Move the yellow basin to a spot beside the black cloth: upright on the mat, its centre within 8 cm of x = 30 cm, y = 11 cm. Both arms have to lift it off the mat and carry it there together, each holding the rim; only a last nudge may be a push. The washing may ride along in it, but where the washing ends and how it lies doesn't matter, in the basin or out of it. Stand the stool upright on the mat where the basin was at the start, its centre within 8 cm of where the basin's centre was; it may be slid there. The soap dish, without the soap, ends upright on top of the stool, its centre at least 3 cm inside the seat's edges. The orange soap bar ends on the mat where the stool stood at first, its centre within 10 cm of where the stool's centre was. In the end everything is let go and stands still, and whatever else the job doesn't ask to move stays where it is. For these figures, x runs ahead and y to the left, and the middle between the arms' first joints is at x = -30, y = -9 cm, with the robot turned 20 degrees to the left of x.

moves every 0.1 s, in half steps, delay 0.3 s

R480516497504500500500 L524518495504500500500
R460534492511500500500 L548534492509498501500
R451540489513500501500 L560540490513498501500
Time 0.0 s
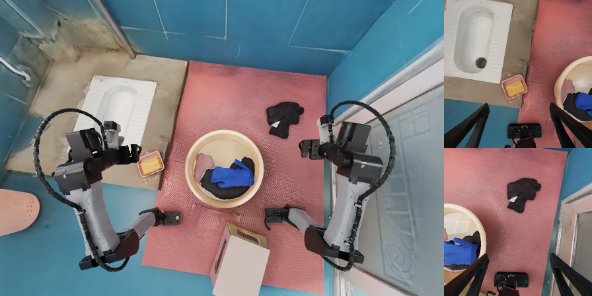C575 R587670299496588547600502505094 L412667294499587550600498505094

R448530494522502500490 L561530492522494500491
R451524506528506500490 L556528500526488501491
R450530509526508501495 L559532503524486501494
R450532510526508501495 L560534505523486500494
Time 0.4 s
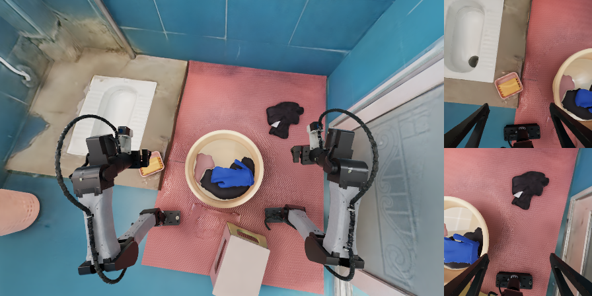C575 R580677296493588547600503508092 L420675291501587550600498501092

R451528512529510502495 L556532506525484499494
R451528512529512502500 L553532505525482499500
R451526512530512501494 L553530505527482498495
R452524514531514503494 L556530506527480498495
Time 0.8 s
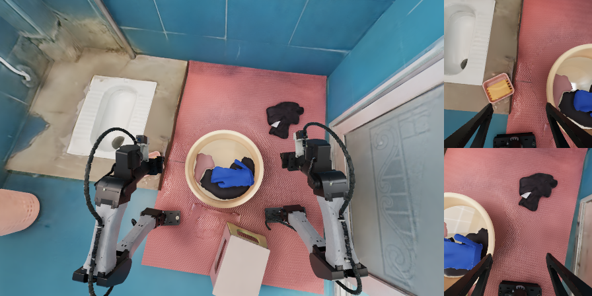C575 R571685293492584553599502511081 L432683289501583556600500499081

R454526513529514504500 L554532507527480498500
R456524513530516506500 L553530505526480496500
R456524515530516506500 L550530507528478496500
R474508516526516507500 L530516510522480496500
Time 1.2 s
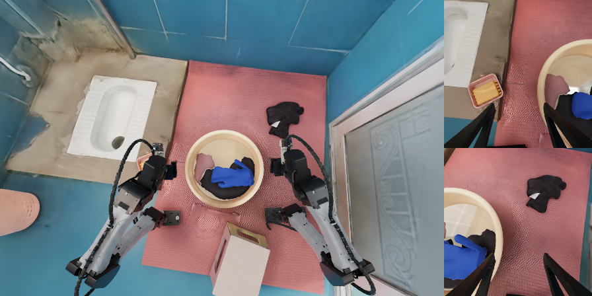C575 R561694291492580559599500513074 L444691286499578562600502499075

R479506517524514508494 L524518512520480497493
R481504518524514508494 L521516511520482497493
R476512511521510505500 L526524505516488498500
R483506511517510504500 L519518504513490499500
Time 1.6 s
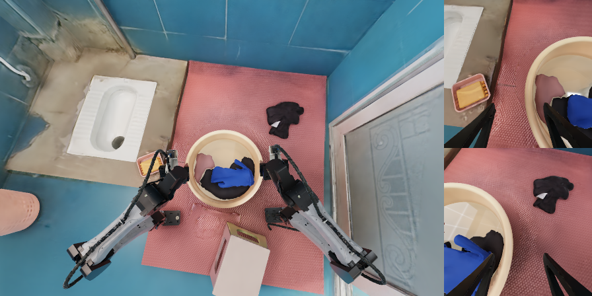C575 R553701290493576565599499512073 L453698285498573569600502502073

R491502514515510505500 L509514507512490498500
R495504515513510506500 L505514507509490496500
R495508510510508503500 L501518504506492500500
R495508508508506503500 L503518503504494500500
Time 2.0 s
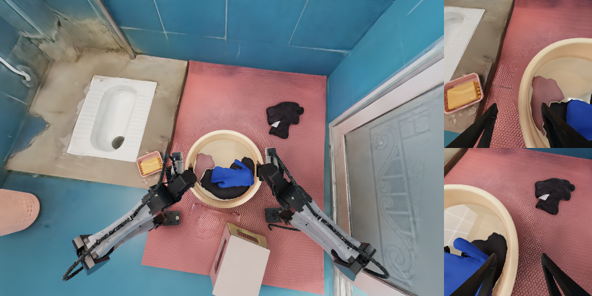C575 R550705290493572569599499511069 L458702285496569572600501505068

R493506509508506503500 L503514503504494500500
R495506508508506503500 L503514501504494500500
R495508508507504502500 L503514501504496500500
R497506508507504502500 L500514500
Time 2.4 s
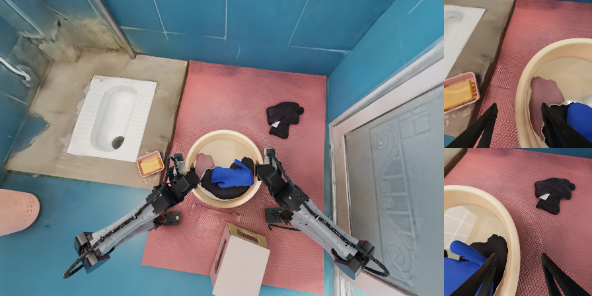C575 R549707290494571570600500509069 L459705285495568573600500506068

R498500507507504502500 L496510501
R498496507507504502500 L496504501504496500500
R499492509507504502500 L496500501
R501494508507504502500 L494500502
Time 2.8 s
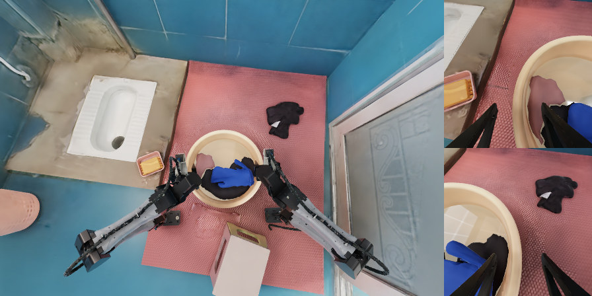C575 R548710290494571570600500509069 L460707285495568573600500507068

R500494506507504502500 L494500500
R500494506506504500500 L494502500
R502494506506504500500 L496502500
R501494504
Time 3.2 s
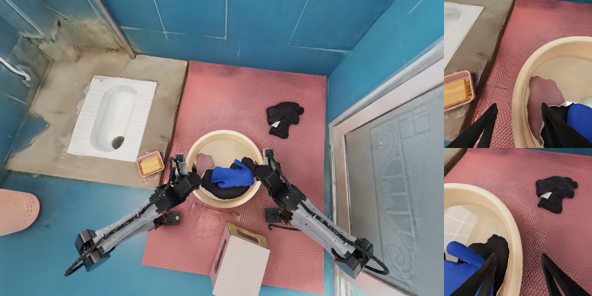C575 R548710290493570571600501509069 L460708285496567574600499507068

hold
hold
hold
hold
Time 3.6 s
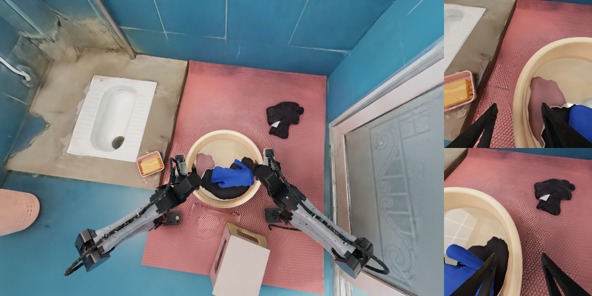C575 R548709291495568573600500507069 L460708285494566575600500508068

hold
R497518499500498500493 L497516499498500501493
R497534499500500500493 L497534497498500501493
R497546497498500501490 L497544497498500501490
R494542500501500502493 L500544500500500500493
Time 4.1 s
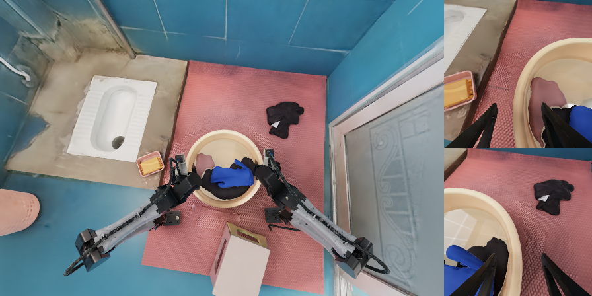C575 R548709291495568573600500507067 L459708285494566575600500509067

R493522505 L506522504
R493518505 L508518505504500494500
R494514507 L508514505504500494500
R495520504 L506518504
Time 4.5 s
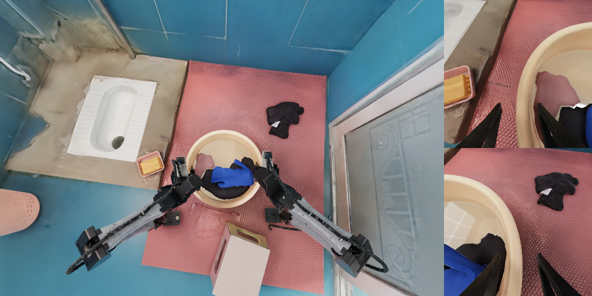C575 R549717290496569572600499507056 L458715284492568573600503509056

R495518504 L504516505
R495514504 L506512504
R495506504501500502460 L506504504503500497460
R497502503501500502460 L503504501501500497460
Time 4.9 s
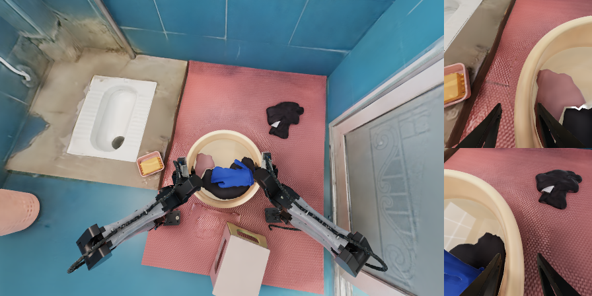C575 R548720290495569573600500507055 L458719284492567574600502509056

R501500504501500497464 L495508498497500503464
R506502500499496492477 L489512494494504511480
R506502500498494490478 L489512494494506513480
R504502500498492490478 L489512494494506513480
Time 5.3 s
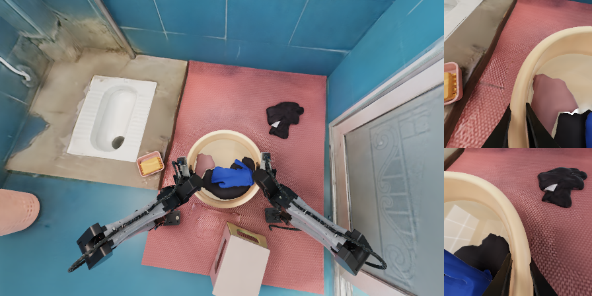C575 R547721290493568573600505505024 L460718286495565576599495511022

R504492500498492490490 L489502494494506513490
R504482499498492490490 L489492494494506513490
R504482499498492490490 L492490495495506510490
R504482499498492490490 L493490494495506510490
R504484499498492490490 L493490494495506510490
R504484499500492489490 L492490495495506510490
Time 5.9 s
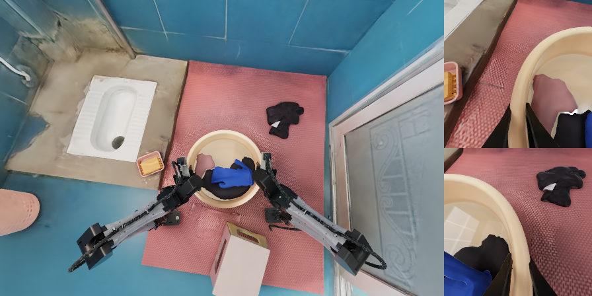C575 R547721290494568573600505504024 L460718286495565576599494511021

R504484500500492489490 L492490495496506512490
R504484500500492489490 L492490495496506512490
R504484500500492489490 L492490497496506512490
R504484500500492489490 L492492497498506511490
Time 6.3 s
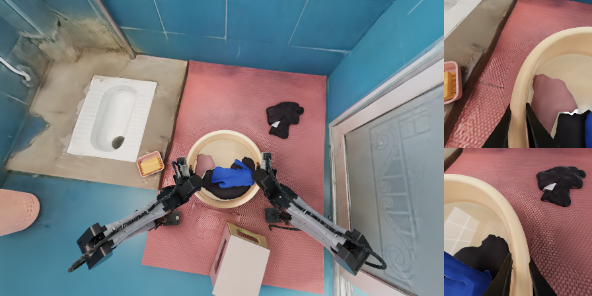C575 R547721290494568573600505504024 L460718286495565576599494511021

R503484501502492489490 L492494497498506511490
R503484501502492489490 L492494497500506511490
R503484501502492489490 L492494497500506511490
R503484501502492489490 L492494497500506511490
